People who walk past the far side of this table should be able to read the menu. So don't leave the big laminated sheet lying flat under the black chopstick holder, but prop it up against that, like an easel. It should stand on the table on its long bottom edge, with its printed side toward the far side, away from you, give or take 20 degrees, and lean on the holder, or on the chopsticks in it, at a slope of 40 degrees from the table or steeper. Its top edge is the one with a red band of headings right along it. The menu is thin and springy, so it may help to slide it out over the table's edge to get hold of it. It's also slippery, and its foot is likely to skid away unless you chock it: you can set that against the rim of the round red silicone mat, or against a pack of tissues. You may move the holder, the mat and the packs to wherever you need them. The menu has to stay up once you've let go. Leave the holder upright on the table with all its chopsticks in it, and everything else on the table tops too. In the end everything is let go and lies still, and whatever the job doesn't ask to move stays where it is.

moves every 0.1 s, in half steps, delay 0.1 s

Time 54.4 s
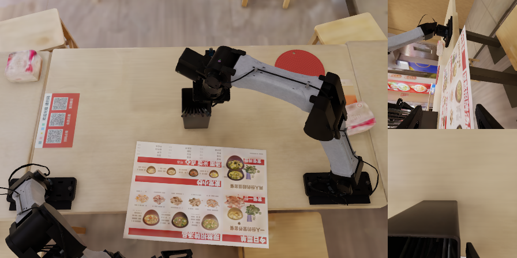C568 R512707361495597525600505502029 L500726250588509547503597476060

R511436483 L496536504533490503500
R522434480498500493500 L490544510534488505500
R522450482497500492500 L492540506527490503500
R549474483497494492500 L494532524520488505495
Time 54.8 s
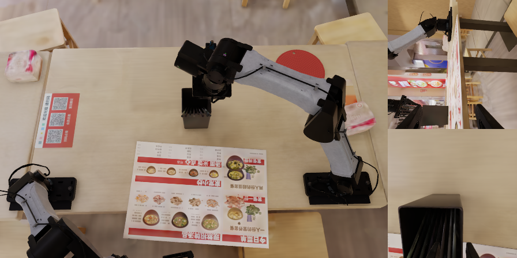C568 R511695359492596527600508502029 L500732251584502554501600494060

R579498481497490489500 L503510538507486501495
R572498485498490490500 L508500532500488497500
R564478497504486504508 L511504535500488497490
R564478508507482510508 L510510537501490499490
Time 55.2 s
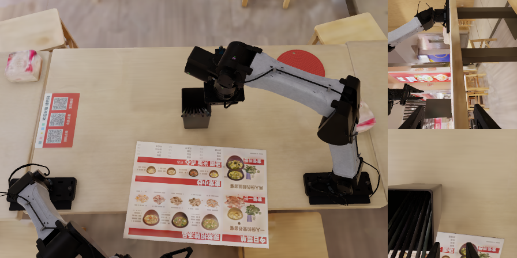C568 R521696355498597524600501506031 L500734255580500560499600500054

R585498506504480504505 L508514538500490500494
R558494508506484505500 L507518531501494501500
R550494506504482507505 L505520530501496501484
R554500504504478507505 L505522527501496501484
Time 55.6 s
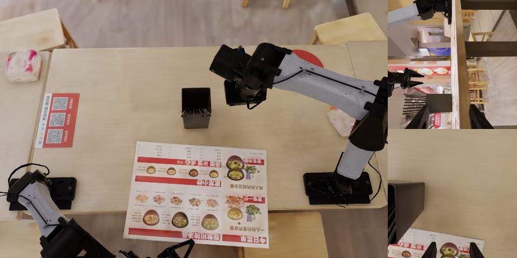C568 R534696355495596526599501513039 L501733260575500566501600500039

R574506501503476506500 L505522530501496501492
R558498503502482507500 L506522525
R552494503503480508505 L503520517
R552500500503476508505 L503518508
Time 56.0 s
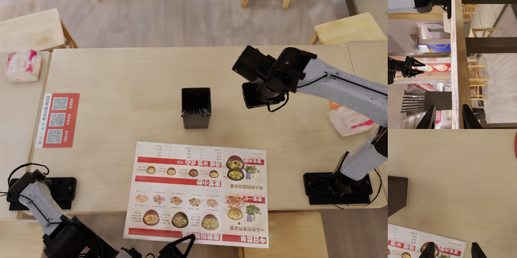C568 R546697355494596527598500519042 L502733263573500568501600500031

R572510494502474504500 L502518504
R555502497502480504500 L502518504
R551500499502478507505 L502518504
R554504498502476507505 L502516504
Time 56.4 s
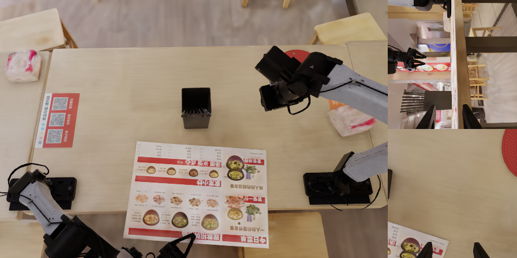C568 R557698354491596528596501528047 L501734264573500568500600500031

R573512495500474506500 L503510503
R555504497502478504500 L503504500
R549502494503474506505
R555506494503472506505
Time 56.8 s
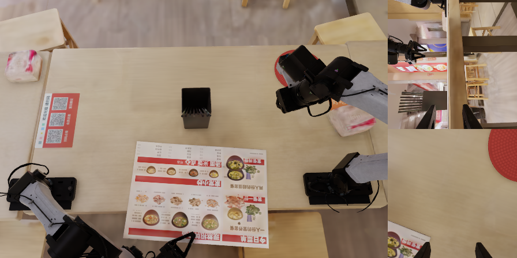C568 R569700354489595528594500534051 L502736264573500568500600500031

R572512491502472504500
R555506494502476504500
R548506493502472504505
R553510490499470504505
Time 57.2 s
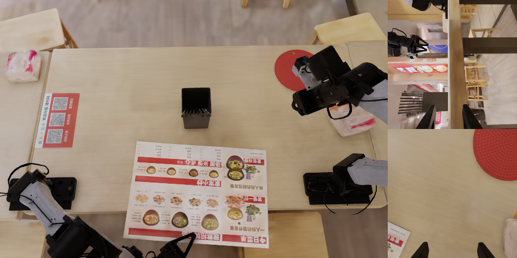C568 R581701354487595529591500541056 L502735264574500567500600500031

R569514488500470506500
R551508490500472506500
R546508486500468506505
R550510484500464506505
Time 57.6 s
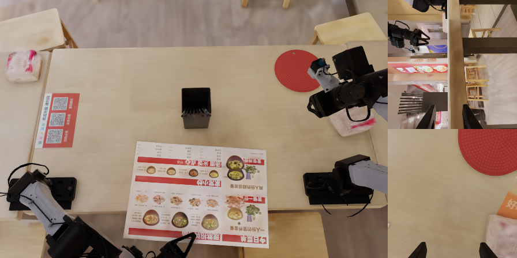C568 R593703354486595529588499547060 L502736264574500567500600500031

R566514483500466506500
R546510483500468506500
R539510482499464507505
R543510483500462508505
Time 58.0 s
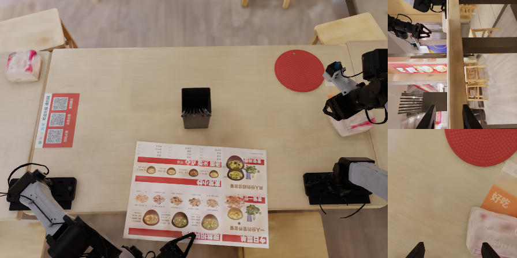C568 R605705353485595528586498551063 L502736264574500567500600500031

R560514483500464508500
R542514485500468508500
R536512488502464510505
R541510489503462511505
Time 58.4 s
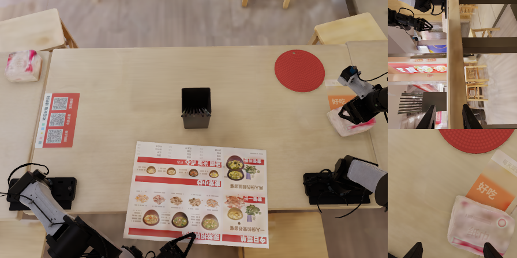C568 R617707352484595527581497558067 L502736264574500567500600500031

R559510490503466511500
R542500496507470510500
R541494500510466510505
R547494500510466510505
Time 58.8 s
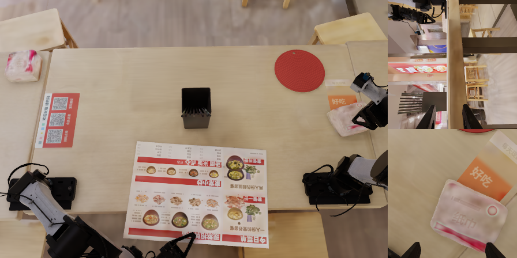C568 R628710349480595522575500566072 L502736264574500567500600500031

R558498500509470511500
R544496500510474510500
R530494501510474510505
R524492501510476510505
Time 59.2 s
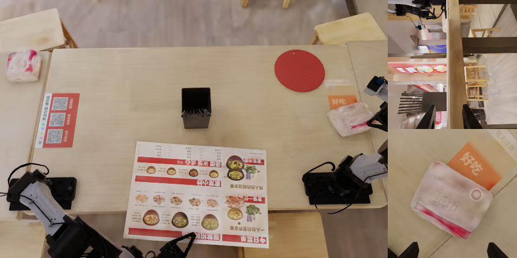C568 R640712349478595521567499574077 L502736264574500567500600500031

R524494501507480513500
R518494501507484513500
R510494501507486513500
R503492500507488513500
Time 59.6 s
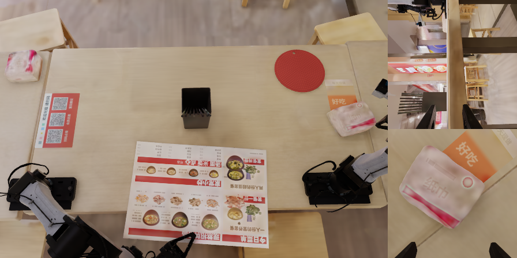C568 R646713348477595521562498578079 L502736264574500567500600500031

R500492500506492514500
R499490501506492514500
R499492501506494514500
R499492501506494514500
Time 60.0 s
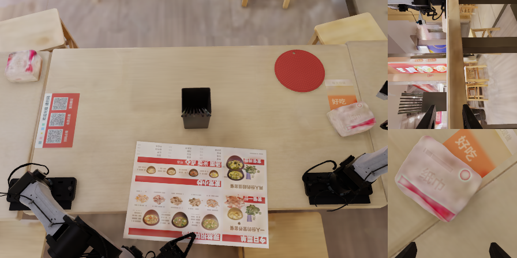C568 R649713348476595520559497581079 L502736264574500567500600500031

R496492502505496513500
R490490502505496513500
R484490502505498513500
R483490500503498514500
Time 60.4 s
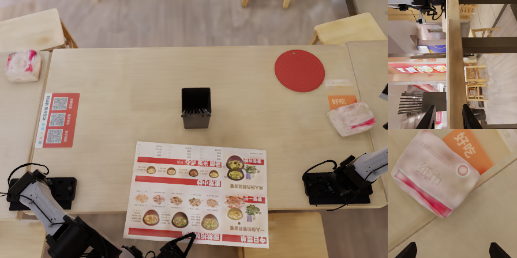C568 R651713348476595520557497582079 L502736264574500567500600500031

R483490500503500514500
R483490500503500514500
R484492502503500511500
R487494502503500508500
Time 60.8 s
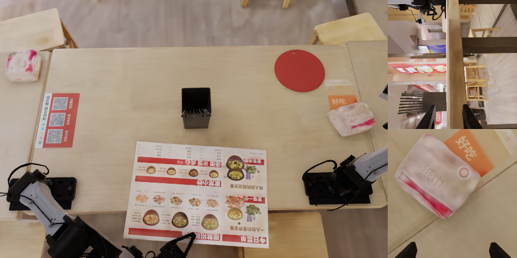C568 R650712348473594521557498582079 L502736264574500567500600500031

R493496502503500506500
hold
hold
hold
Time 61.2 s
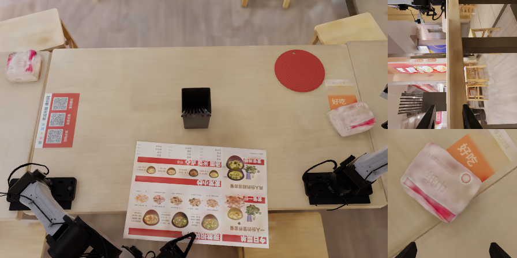C568 R649712348470593522557499582079 L502736264574500567500600500031

hold
R503518500493494487500 L500498500500500500469
R503534497485488478500 L500498500500500500469
R505550494481484468500 L500498500500500500488
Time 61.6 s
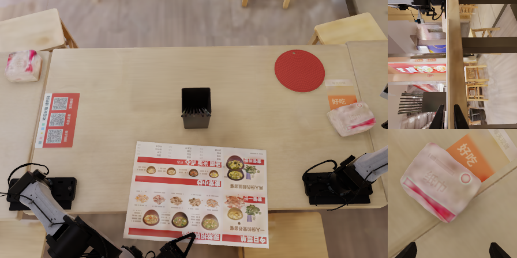C568 R649712348471593521556499583079 L502736264574500567500600500007

R507558493478484462500
R513560493482488461500 L500478500
R520556497485490461500 L500458500
R517558500491496469500 L497430497
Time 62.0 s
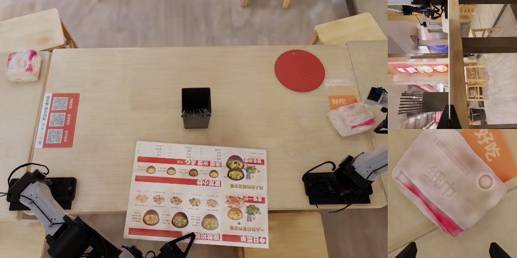C568 R646721348479597509547502588079 L501736264574500567499600501001

R514558505496500475500 L498402493
R513546504498502482500 L502400489493500493500
R504530507500500486500 L501392487493500490500
R496516510501500490500 L495394487494502492500
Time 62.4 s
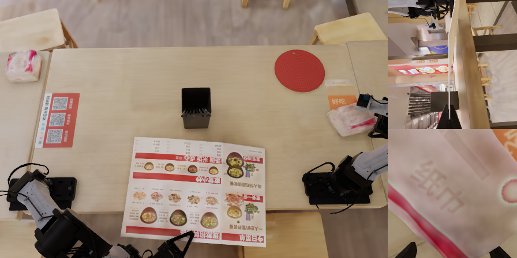C568 R646728347487599506545501589079 L501726265574501567497600502001

R485512508500498492500 L490396485
R468510505500498494500 L488386483
R458506507501496496500 L490380482496502496500
R454502508503496497500 L487382485
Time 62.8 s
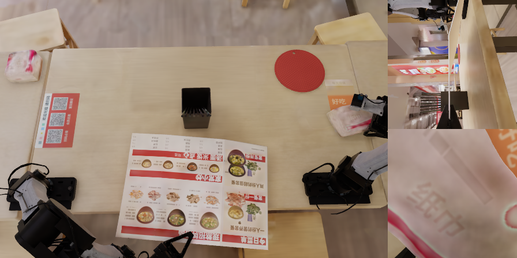C568 R642730349487599505543501590079 L500714263575500566499600501001

R441502510504496498500 L487386488
R428502512504494501500 L486390489499502499500
R423504512504494504500 L487396490
R421502514506498505500 L487390493
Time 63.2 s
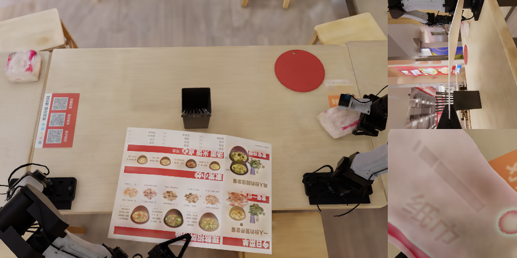C568 R630730351485599504535501594079 L499697261576501565498600501001

R420502515506502505500 L490384493
R420502515507504504500 L491380495497500494500
R420502518507508504500 L493372493494500492500
R420504518507512507500 L490372496496500493500
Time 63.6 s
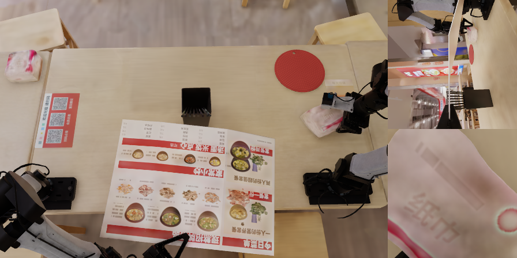C568 R619730352482598504532502595079 L498687261576501565497600502001

R423504521507514507500 L490374496496500496500
R419502525507516507500 L491402497
R417502529510518507500 L490430499496498496500
R423500529510520507500 L492458500497498494500
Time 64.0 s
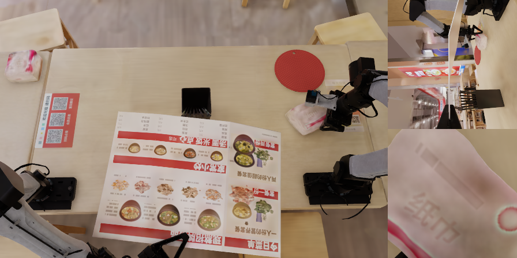C568 R606730355479598505533502594079 L498674261576501565498600502001

R423502535509522508500 L492466500497498494500
R422502539510522510500 L493464499494500492500
R423502540510520510500 L493466499494500492500
R422498550510520510500 L493466499494500492500
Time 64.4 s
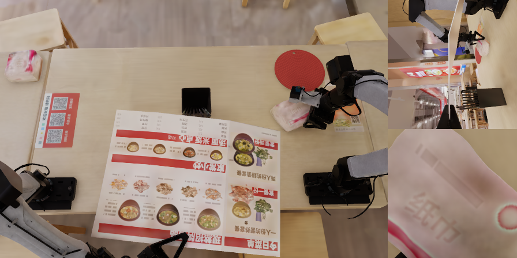C568 R593731357477597507537503593079 L498673261576501565496600503001

R420494559513520510500 L494466500494500492500
R421492563514518511500 L496472502493500493500
R420492565514516511500 L499480501494500495500
R418492566514516511500 L500494500
